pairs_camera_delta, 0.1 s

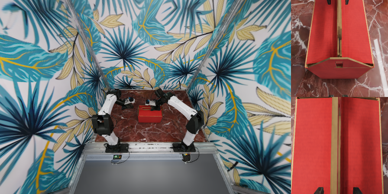R 58 113 795, -54 51 67, 1 -79 61, 32. L -126 96 774, 75 42 51, -1 78 -62, 9. Camera 890, 2 -63 -78

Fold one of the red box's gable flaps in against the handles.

R: position x=+1 y=+9 z=+8 rotation rx=-0.9 ry=+0.3 rz=-0.3 grip=+1 | L: position x=+0 y=+0 z=+0 rotation rx=-0.1 ry=+0.1 rz=+0.1 grip=-1
